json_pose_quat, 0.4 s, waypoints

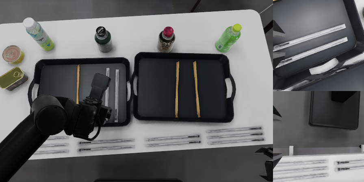R 261 -410 100, -2 31 -95, 100 8 0, 60. L 449 132 73, 30 -9 -95, -32 -95 -1, 29. Camera 300 3 869, 26 1 -96, 0 -100 -1
{"right": {"position": [0.261, -0.410, 0.100], "rotation": [0.116, -0.671, -0.724, -0.108], "gripper": 0.060}, "left": {"position": [0.449, 0.132, 0.073], "rotation": [0.021, 0.974, -0.162, 0.159], "gripper": 0.029}}

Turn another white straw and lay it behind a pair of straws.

{"right": {"position": [0.247, -0.412, 0.102], "rotation": [0.117, -0.672, -0.723, -0.107]}, "left": {"position": [0.461, 0.128, 0.071], "rotation": [0.016, 0.983, -0.098, 0.157]}}
